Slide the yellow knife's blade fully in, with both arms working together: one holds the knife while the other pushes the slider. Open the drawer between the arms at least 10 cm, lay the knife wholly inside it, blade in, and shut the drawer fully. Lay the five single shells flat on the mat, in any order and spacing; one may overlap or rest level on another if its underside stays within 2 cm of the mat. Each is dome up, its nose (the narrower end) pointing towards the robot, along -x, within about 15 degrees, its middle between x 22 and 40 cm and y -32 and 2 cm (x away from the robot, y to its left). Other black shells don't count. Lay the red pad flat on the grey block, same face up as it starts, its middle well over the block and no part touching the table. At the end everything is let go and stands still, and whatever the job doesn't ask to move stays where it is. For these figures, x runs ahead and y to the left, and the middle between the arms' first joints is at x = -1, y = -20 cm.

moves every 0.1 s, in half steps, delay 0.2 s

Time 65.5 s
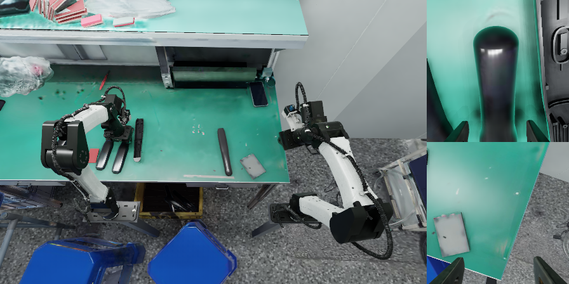C563 R574700356486591540594499533064 L404738369500600502599501487054

L501522496494500499500
L501518496
L500510498
hold
hold
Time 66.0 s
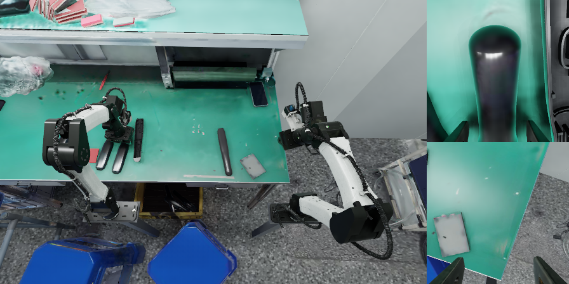C563 R574700356486591540594499533064 L404741369500600500599500487054

hold
L500500498500500500465
L500500498500500500465
L500500498500500500483
L500500498500500500487
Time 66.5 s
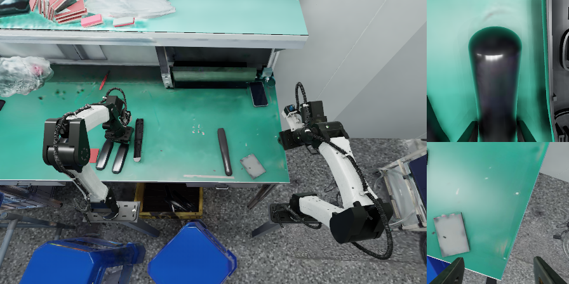C563 R574700356486591540594499533064 L404741369500600500599500487034

L500500498500500500487
L500500498500500500487
L500482498
L500464498
L500438500
L500410500
L519410498502516500490
L538424493504532501490
L554446482500546502490
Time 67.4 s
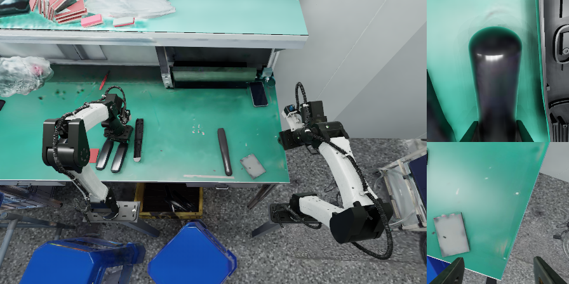C563 R574700356486591540594499533064 L404737370500600500599500487034

L565456478498556502490
L563456482500560502490
L560452487504560501490
L559450489504560501490
L561448491506562501490
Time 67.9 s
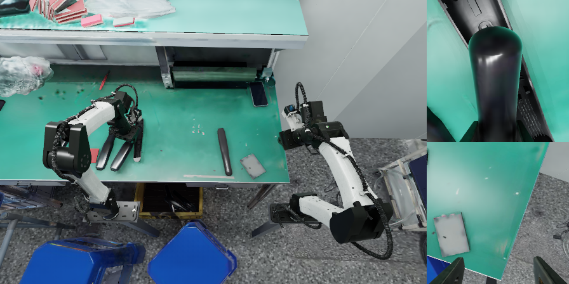C563 R574700356486591540594499533064 L414733367500600498593500463034

L561450490506562499490
L559450489504562499490
L559450489504562499490
L561452490504562499490
L562456486504562501490
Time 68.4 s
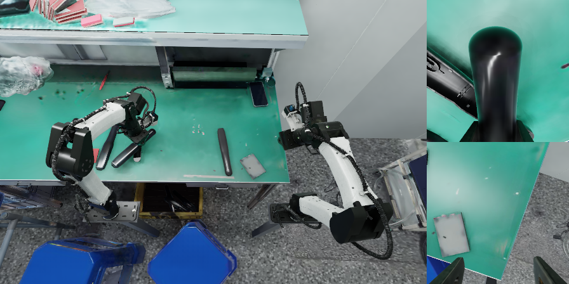C563 R574700356486591540594499533064 L425730364500600499574499433034

L560458483502562500490
L560460485502562500490
L558464487502560500490
L558470485502560502490
L558474483500562502490
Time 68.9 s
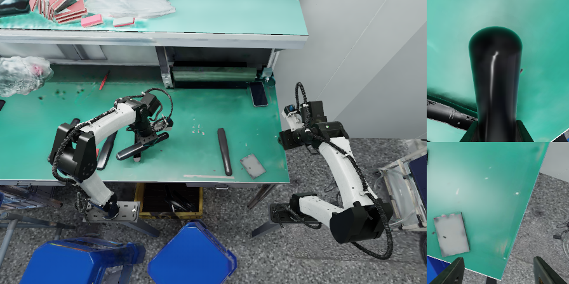C563 R574700356486591540594499533064 L437726363500600501546501411034

L558480483497562504490
L558482483497562504490
L559484481497562504490
L559482481497562504490
L559482481499562504490
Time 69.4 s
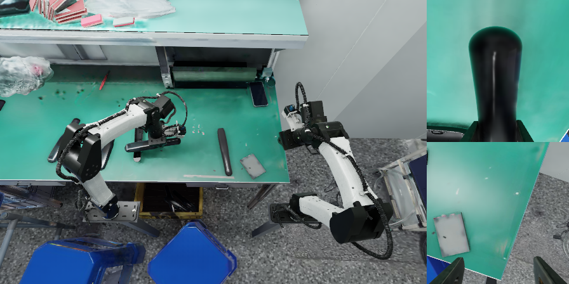C563 R574700356486591540594499533064 L449725360501600502513502401034

L559484481499562504490
L557486481499562504490
L557488481497562504490
L556490482499562504490
L557490481499564506490
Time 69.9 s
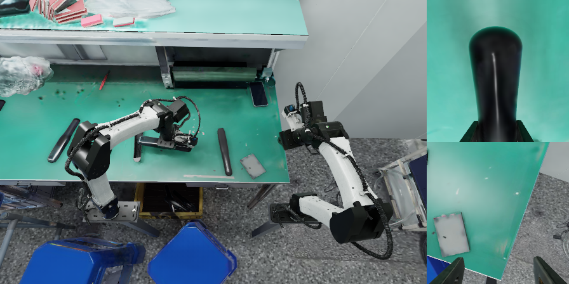C563 R574700356486591540594499533064 L462725358502600502475503403034

L557490479499564506490
L557490481499564506490
L555492480499564506490
L553494480499564506490
L553496478499564506490
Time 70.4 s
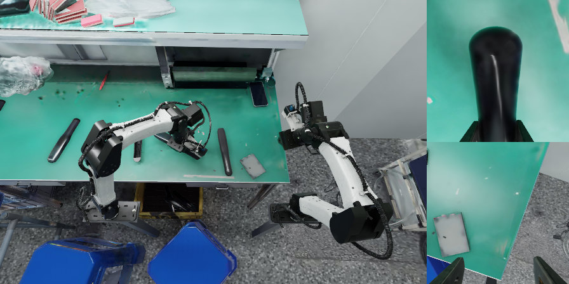C563 R574700356486591540594499533064 L474726355502600502443503418034

L553496478499564506490
L553496478499564506490
L553498478499564506490
L552498475499564506490
L552500475498564508490
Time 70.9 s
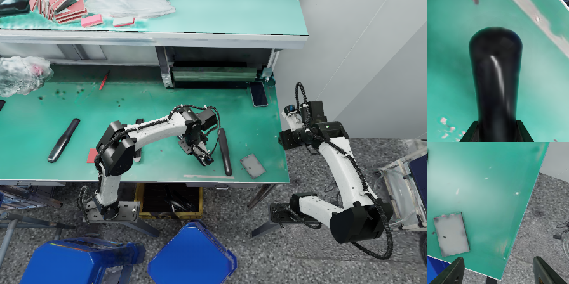C563 R574700356486591540594499533064 L485727354503600503420504440034

L552500475498564508490
L552500475498564508490
L548502473498564508490
L546502472498564508490
L527506475498548508490
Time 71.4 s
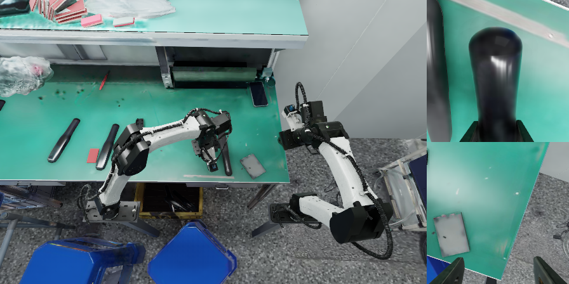C563 R574700356486591540594499533064 L497730352504600503404505471034

L510510480496532509490
L495512485496518509490
L494516487497512507490
L496518489497510506490
L496522489499510506490
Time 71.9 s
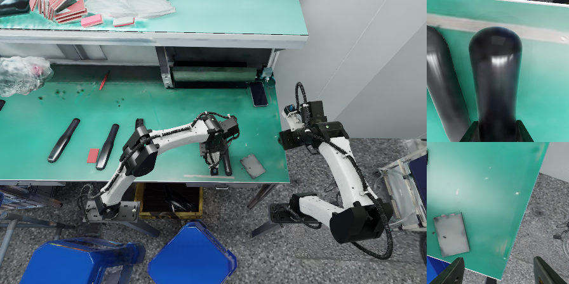C563 R574700356486591540594499533064 L502733350503600502400503491034

L498536489499508506490
L502544490499508504490
L502544492499508504490
L503538494500508502490
L505522495500508502490
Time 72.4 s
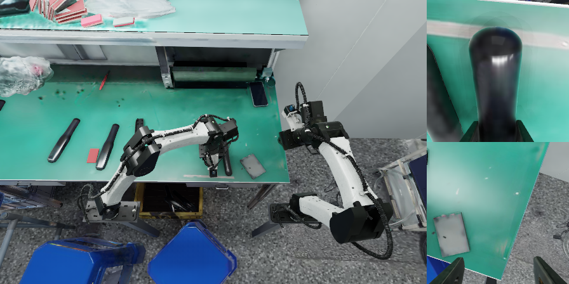C563 R574700356486591540594499533064 L501737349501600501400501492034

L507512495500508500490
L505506493500508502490
L503506493500508502490
L502506490499508504514
L502506492499508504512
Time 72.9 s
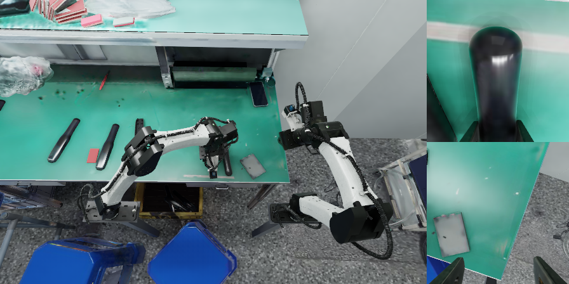C563 R574700356486591540594499533064 L502740349502600501400502492034

L502504492500506502509
L501502494
L501500494
L501500494
L501482494
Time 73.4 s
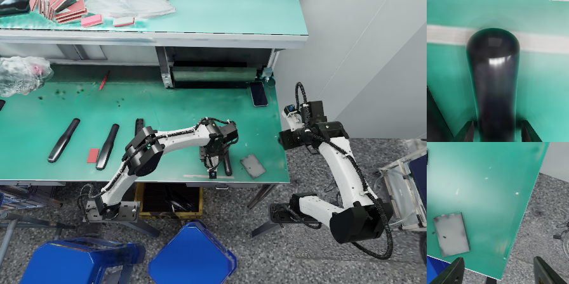C563 R574700356486591540594499533064 L502741349501600501400501495045

L501464494
L498438498
L496414501
L490396500500498502514
L482388497497498504514
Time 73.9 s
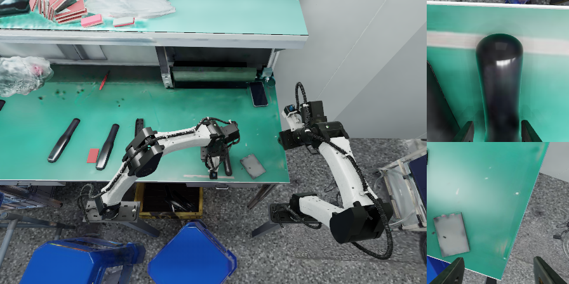C563 R574700356486591540594499533064 L503738349502600502400502496045

L477414493497498506508
L473442491497498507500
L471470490497498507500
L479472494497498506500
L484472499
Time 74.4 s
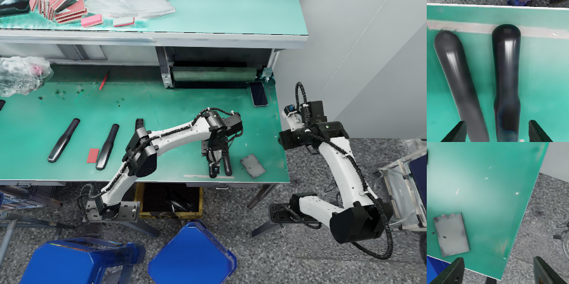C563 R574700356486591540594499533064 L504726349502600502400502496058

L488472500
L490478500
L494482501
L496484501
L500484502
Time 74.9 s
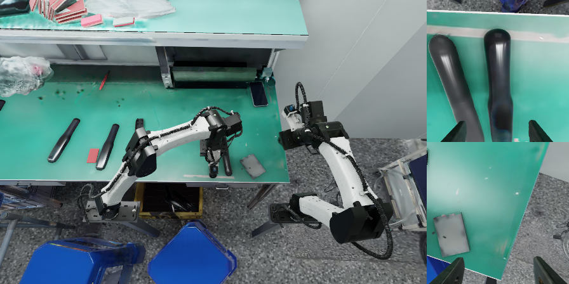C563 R574700356486591540594499533064 L502724348499600500400499496058

L502486502
L502486502
L504488503
L502492502
L502496502
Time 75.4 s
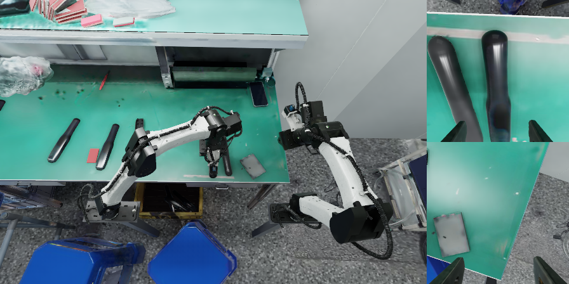C563 R574700356486591540594499533064 L502723348499600500400499496058

hold
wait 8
L497504506500496500500
L489504516500488500500
L473506532500476502500
L456506548500460502500
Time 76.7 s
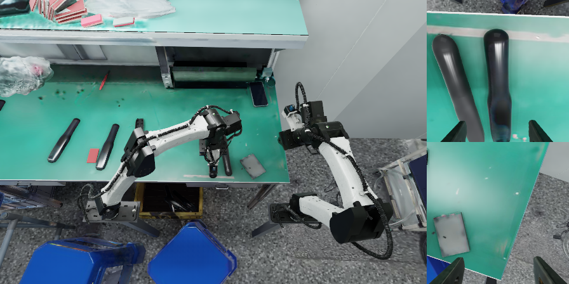C563 R574700356486591540594499533064 L502722348500600501400500496058

L437508563499446504500
L419510572499432506500
L407510580499420506500
L392512583500410508500
L378514584500400508500
